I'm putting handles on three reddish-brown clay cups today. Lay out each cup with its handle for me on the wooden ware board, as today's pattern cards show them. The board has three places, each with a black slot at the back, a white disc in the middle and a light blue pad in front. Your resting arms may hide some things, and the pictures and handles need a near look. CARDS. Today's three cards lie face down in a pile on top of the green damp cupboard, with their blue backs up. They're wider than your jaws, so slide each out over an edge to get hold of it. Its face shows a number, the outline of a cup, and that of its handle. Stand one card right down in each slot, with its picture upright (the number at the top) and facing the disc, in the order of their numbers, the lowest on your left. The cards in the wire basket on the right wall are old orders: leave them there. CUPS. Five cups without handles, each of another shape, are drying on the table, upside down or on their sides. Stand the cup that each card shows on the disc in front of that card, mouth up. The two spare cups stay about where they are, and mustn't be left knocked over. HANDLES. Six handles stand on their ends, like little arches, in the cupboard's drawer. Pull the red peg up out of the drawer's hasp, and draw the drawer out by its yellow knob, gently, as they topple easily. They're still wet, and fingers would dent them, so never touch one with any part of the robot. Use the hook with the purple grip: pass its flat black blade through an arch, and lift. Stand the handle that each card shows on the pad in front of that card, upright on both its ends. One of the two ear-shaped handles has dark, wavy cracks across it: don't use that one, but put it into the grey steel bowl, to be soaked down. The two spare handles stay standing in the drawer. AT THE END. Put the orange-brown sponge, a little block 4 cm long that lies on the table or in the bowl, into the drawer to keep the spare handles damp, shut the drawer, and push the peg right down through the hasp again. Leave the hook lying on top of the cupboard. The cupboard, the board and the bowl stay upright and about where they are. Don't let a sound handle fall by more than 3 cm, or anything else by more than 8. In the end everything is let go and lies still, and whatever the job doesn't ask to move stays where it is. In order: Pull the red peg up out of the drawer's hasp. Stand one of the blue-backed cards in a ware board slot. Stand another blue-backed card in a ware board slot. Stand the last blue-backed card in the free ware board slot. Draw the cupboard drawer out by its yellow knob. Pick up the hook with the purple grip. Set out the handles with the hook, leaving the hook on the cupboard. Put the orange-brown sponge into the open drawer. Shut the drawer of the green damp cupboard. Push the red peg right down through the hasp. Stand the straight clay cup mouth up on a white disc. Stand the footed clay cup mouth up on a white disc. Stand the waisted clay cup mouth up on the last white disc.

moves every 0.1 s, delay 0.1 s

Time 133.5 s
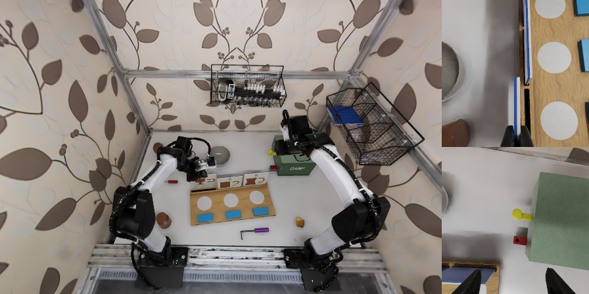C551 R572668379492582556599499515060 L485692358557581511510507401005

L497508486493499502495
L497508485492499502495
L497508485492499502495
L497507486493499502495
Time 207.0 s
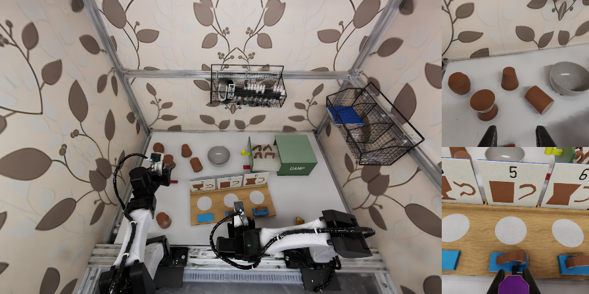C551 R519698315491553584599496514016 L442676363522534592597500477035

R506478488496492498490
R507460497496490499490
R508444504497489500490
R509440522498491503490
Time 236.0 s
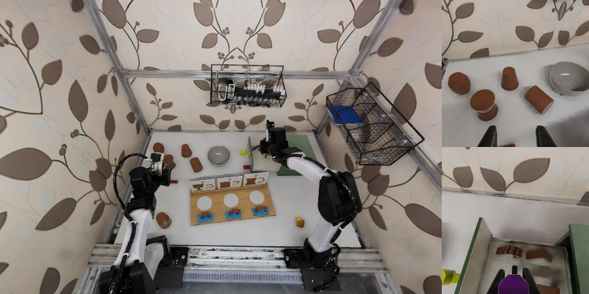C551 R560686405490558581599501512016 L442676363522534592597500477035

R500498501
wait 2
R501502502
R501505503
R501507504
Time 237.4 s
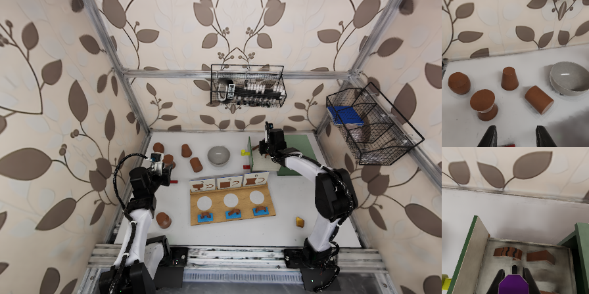C551 R560691407491559580599500511016 L442676363522534592597500477035

R500496502
R500497502
R500497502
R500497502
R500497501
hold
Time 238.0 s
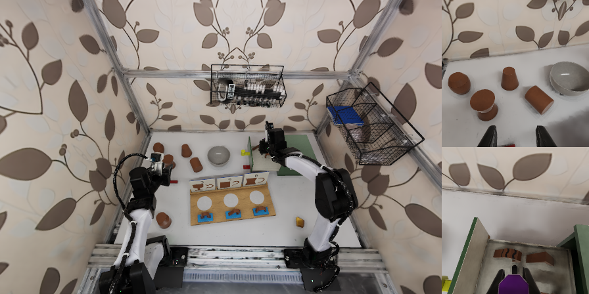C551 R560690408490559580599501511016 L442676363522534592597500477035

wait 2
R497500499
R495500499499499500490
R495500499
R497500499
R498503497
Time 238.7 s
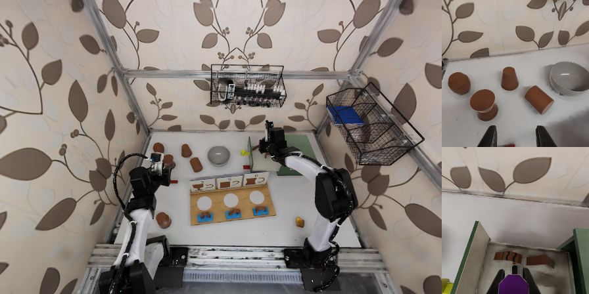C551 R560689408490558581599501512016 L442676363522534592597500477035

R499505497
R499505497
R499505497
R499505497
R499504497
R499504497
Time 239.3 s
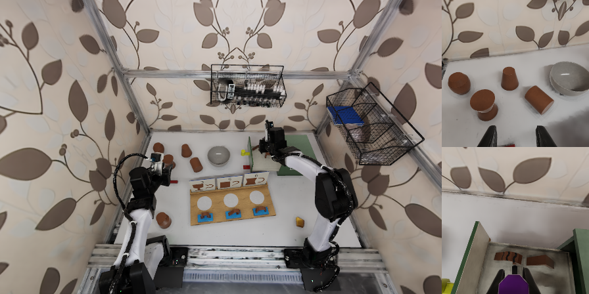C551 R560689408490558581599501512016 L442676363522534592597500477035

R499502498
R499501499
hold
hold
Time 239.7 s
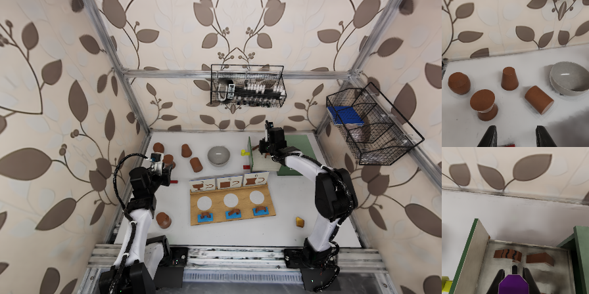C551 R560690408490559580599500512016 L442676363522534592597500477035

hold
R497500499
R495500499500499500490
R495500499
R497500499
hold
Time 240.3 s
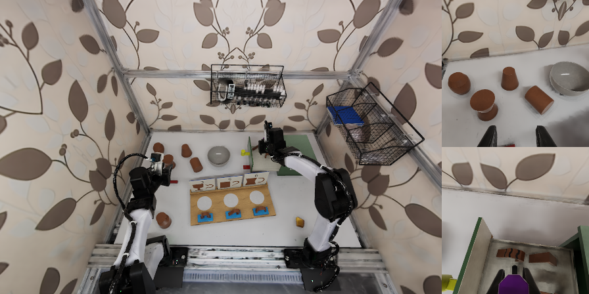C551 R559690407490559580599500513016 L442676363522534592597500477035

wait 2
R500501502
R499502504
R498502509501500500490
R496500513
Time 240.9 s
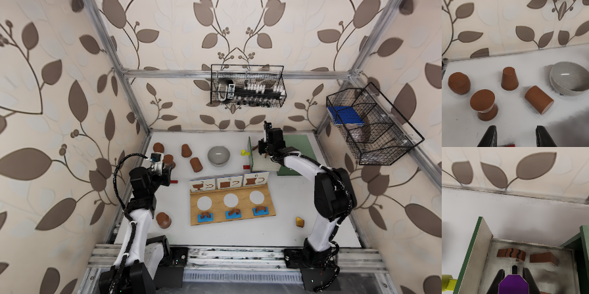C551 R558691408490560579599500513016 L442676363522534592597500477035

R496498516
R495497516503500501490
R496497515
R496499515
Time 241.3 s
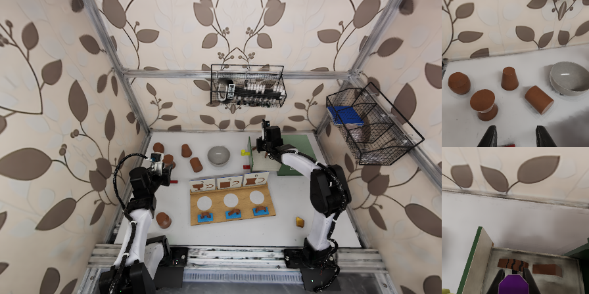C551 R557692412489559580599500513016 L442676363522534592597500477035

R497483511505500502490
R499468505508500502490
R501466500508500502490
R501464499508500503490
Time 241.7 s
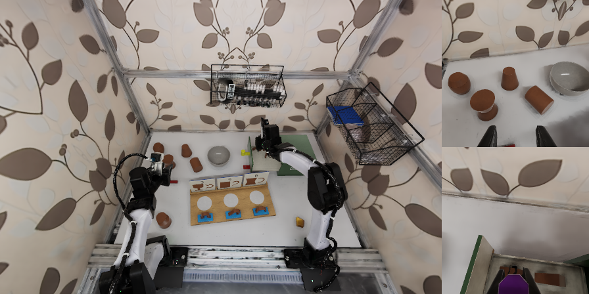C551 R556692415489559580599501513016 L442676363522534592597500477035

R502459498509500503490
R502457497509500503490
R503460494505500502490
R505465490501500500490
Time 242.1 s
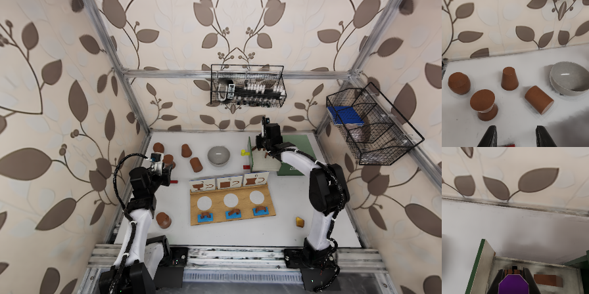C551 R556688415489556582599501513016 L442676363522534592597500477035

R504453490500504500490
R503440490501507501490
R487441491501505501490
R475452491501504500490
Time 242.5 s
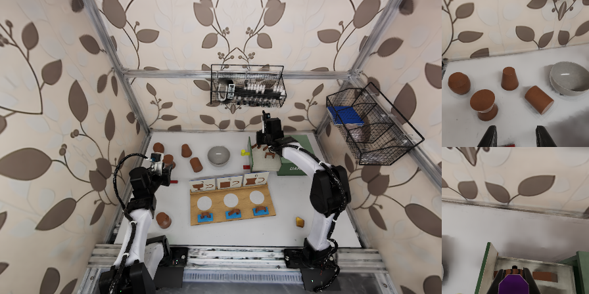C551 R555678414490558581599501511016 L442676363522534592597500477035

R474470490499503499490
R472485490498499498490
R473496493498497496490
R470498495498494496490
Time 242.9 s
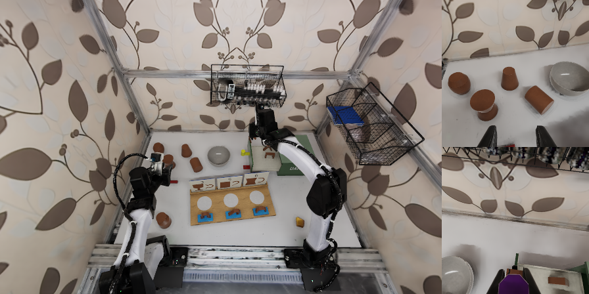C551 R543665412487555583599502514016 L442676363522534592597500477035

R477496496500495497490
R473492497503492499490
R469491497504489501490
R461489499506486503490
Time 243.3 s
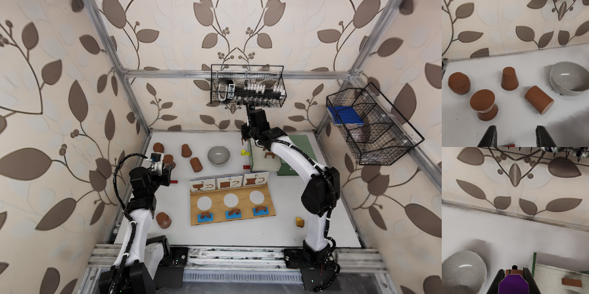C551 R534665410483556581598500521016 L442676363522534592597500477035

R455496498506483503490
R454504497506482502490
R455510497505482502490
R466510498504485501490
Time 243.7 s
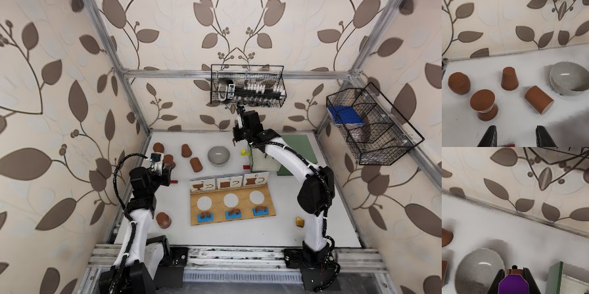C551 R521666409469554578593501536016 L442676363522534592597500477035

R468516498504486501490
R467521497505486501490
R463526497505485501490
R470520498504488501490
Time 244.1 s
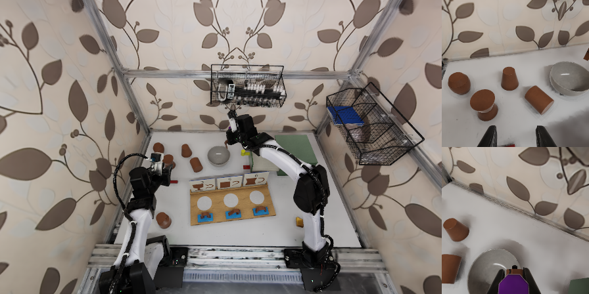C551 R511671407459553574588501548016 L442676363522534592597500477035

R476523499504490502490
R482525500505492502490
R485524501505494502490
R488526501504495501490
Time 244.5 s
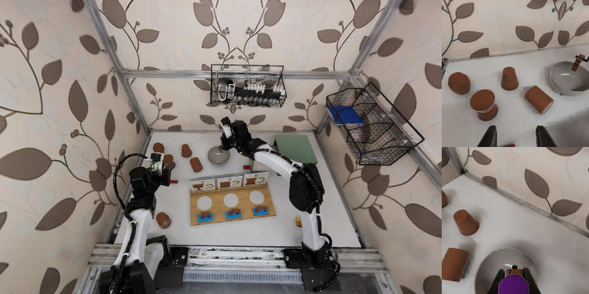C551 R504680406452552570583501556016 L442676363522534592597500477035

R492522500504496502490
R496517501504498502490
R497513502504498502490
R497508503504499502490
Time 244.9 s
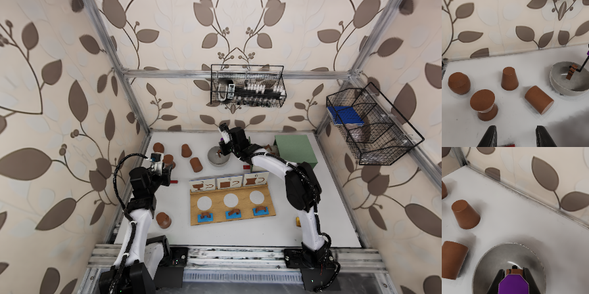C551 R502688405450552569581501558016 L442676363522534592597500477035

R497508503504499502490
R498509502503499501490
R498510502503499501490
R498511502
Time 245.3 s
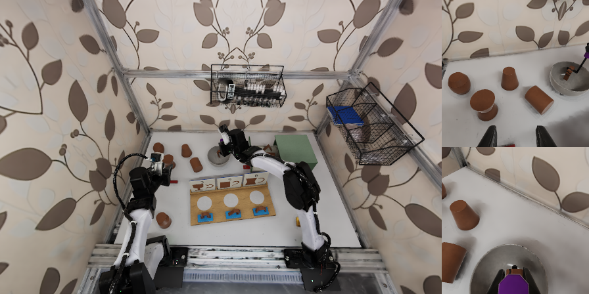C551 R502690406449551570581501558016 L442676363522534592597500477035

R499512502
R499511501
R499508501
R499505501
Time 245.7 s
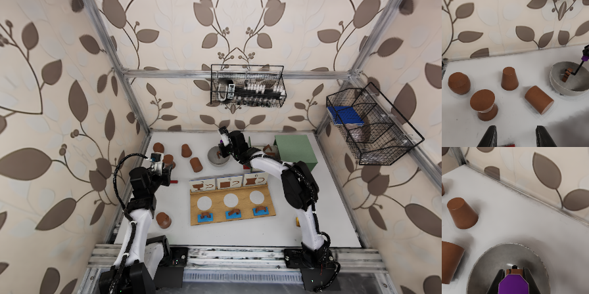C551 R501693406449551570581501558016 L442676363522534592597500477035

R499503501
R500503500
R500503500
R500503500
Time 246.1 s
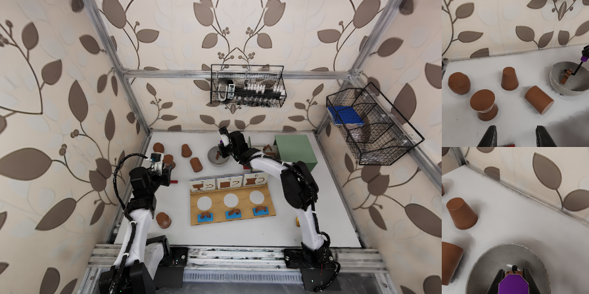C551 R501694407449550570581501558016 L442676363522534592597500477035

hold
hold
hold
hold
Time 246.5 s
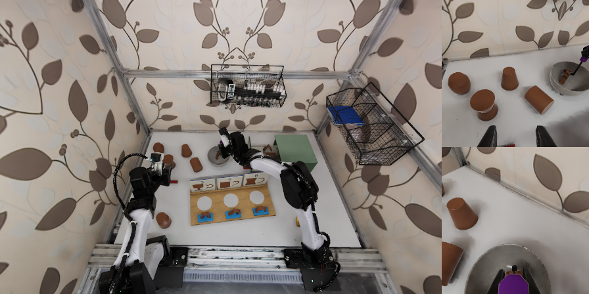C551 R501694407448549571581500559016 L442676363522534592597500477035

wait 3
R500503501498500499490
R499505503496500498490
R499511502497500498490
R500514501
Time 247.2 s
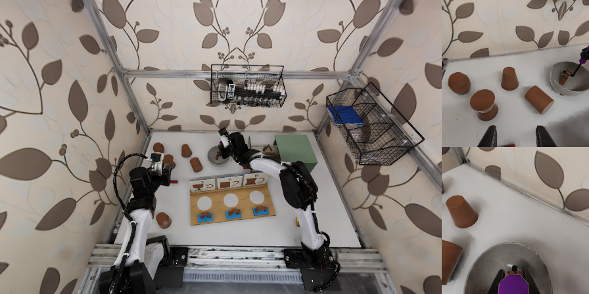C551 R501696407449550570581500559016 L442676363522534592597500477035

R502511503497502497490
R503508505496504495490
R501509506495504494490
R499507505495503494490
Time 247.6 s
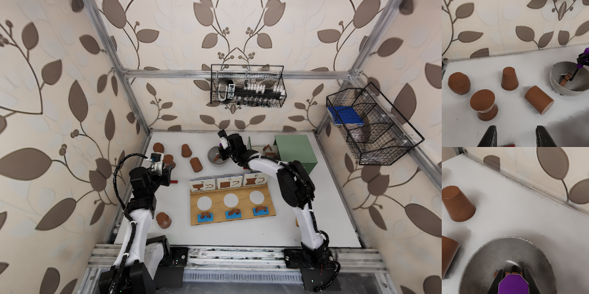C551 R501701407450554568581500559016 L442676363522534592597500477035

R499503502495502495490
R501500499495502496490
R503487495497502497490
R506474492499502498490
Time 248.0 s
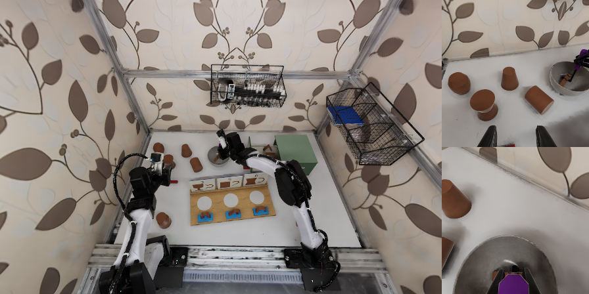C551 R500703408453558566581500558016 L442676363522534592597500477035

R507473490498501497490
R508469490498501497490
R509467489498502498490
R509464490499502498490
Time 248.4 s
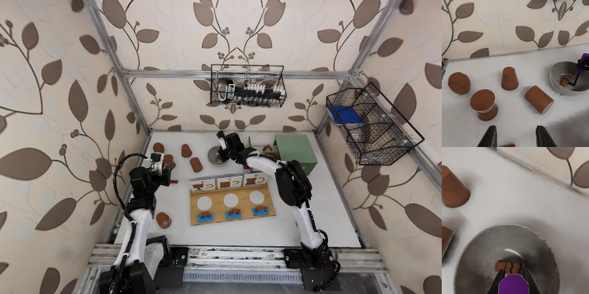C551 R502705405455564563581499559016 L442676363522534592597500477035

R508456491500502499490
R507450492500501499490
R508434492500501499490
R509419490501501498490
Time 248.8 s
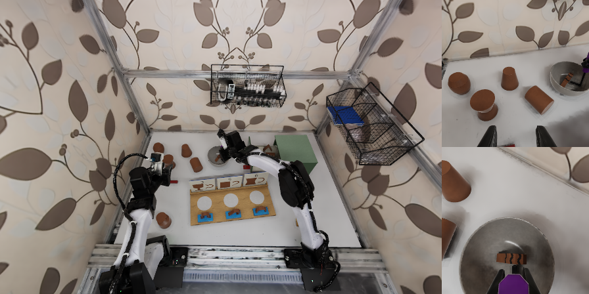C551 R503701404457567560581499558016 L442676363522534592597500477035

R509428491
R523435475500499492490
R537446459497497485490
R544461452494497480490
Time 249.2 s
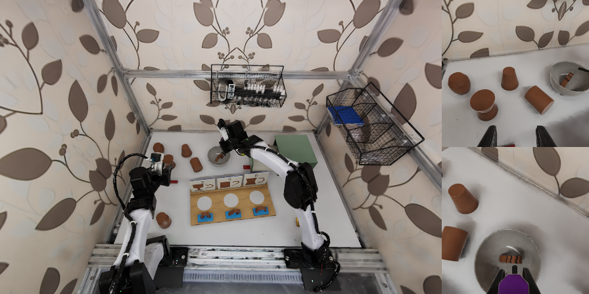C551 R505685402458568561581497559016 L442676363522534592597500477035

R544468451494496480490
R543479453493496480490
R545482458494497480490
R548482461494498480490
